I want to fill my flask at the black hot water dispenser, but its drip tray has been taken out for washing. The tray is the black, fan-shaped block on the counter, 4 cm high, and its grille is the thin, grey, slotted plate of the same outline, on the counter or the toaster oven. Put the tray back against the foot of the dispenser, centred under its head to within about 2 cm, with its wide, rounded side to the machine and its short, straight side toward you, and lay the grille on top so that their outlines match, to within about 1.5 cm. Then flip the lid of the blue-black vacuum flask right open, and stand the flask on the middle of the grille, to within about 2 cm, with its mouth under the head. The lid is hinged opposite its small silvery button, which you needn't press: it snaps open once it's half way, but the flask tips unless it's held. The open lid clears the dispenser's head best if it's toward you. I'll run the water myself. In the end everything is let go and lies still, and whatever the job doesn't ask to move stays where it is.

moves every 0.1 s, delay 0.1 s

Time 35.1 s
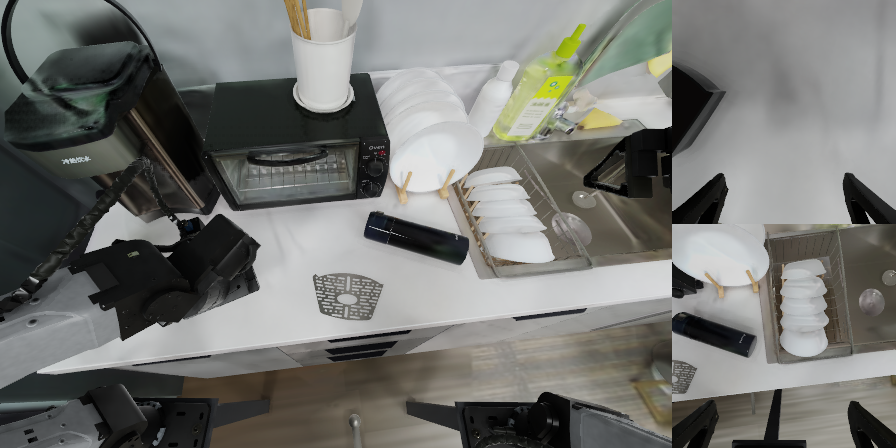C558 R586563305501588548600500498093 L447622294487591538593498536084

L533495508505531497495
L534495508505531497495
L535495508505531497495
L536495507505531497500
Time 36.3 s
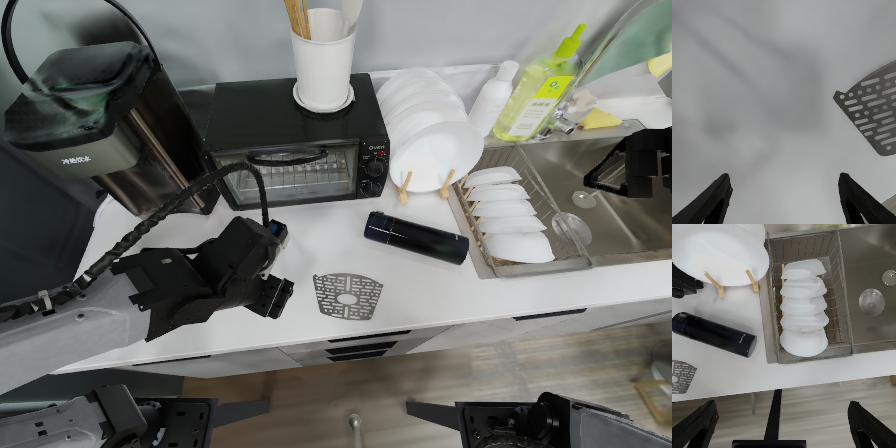C558 R586563305501588548600500498093 L468627295519592534588499453077

L547489511507532493495
L548487511507532492500
L548487511507532492500
L548488510507532492500
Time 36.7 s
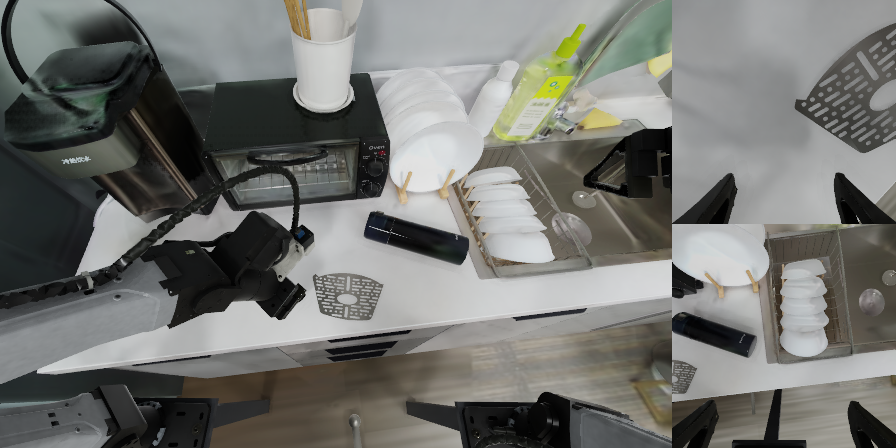C558 R586563305501588548600500498093 L476629296528592527572499430072

L548489508507533492500
L548489507507533492500
L547489507506533492500
L547489507506533492500
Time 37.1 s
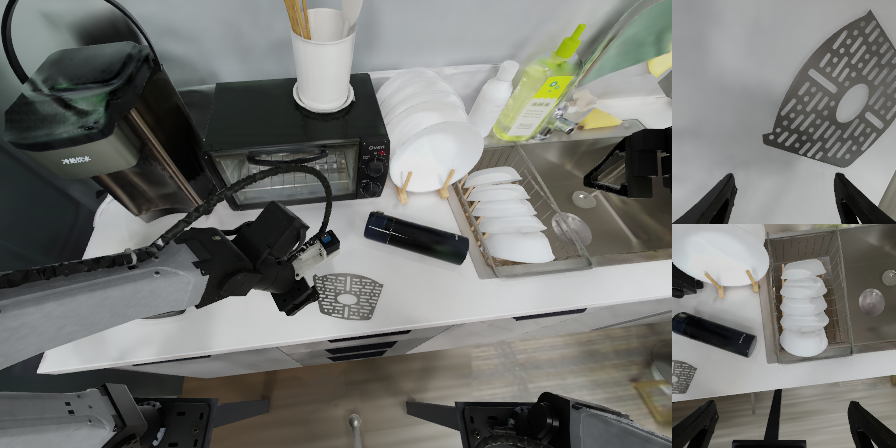C558 R586563305501588548600500498093 L485630297536591519549498413072

L545489505505531492495
L540490502504528493495
L534491499503524493500
L526491499503518494500
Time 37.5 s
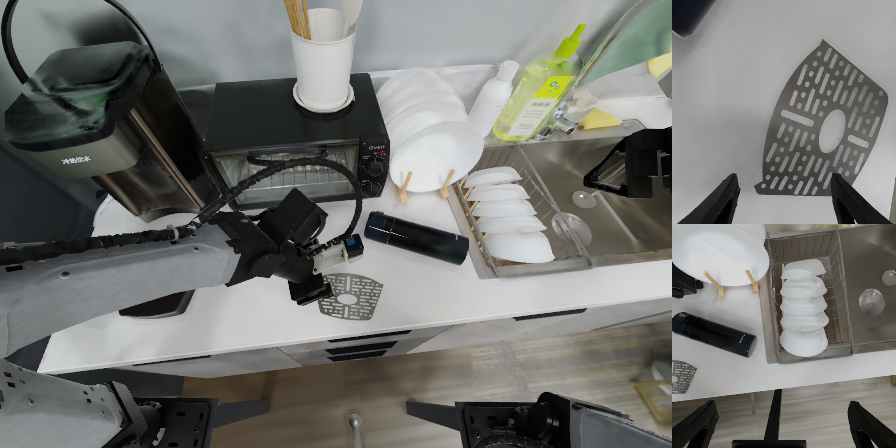C558 R586563305501588548600500498093 L494630299542590510525499403067

L524491499502515494500
L523491499502514494500
L525491500502514494500
L525492500502513494500
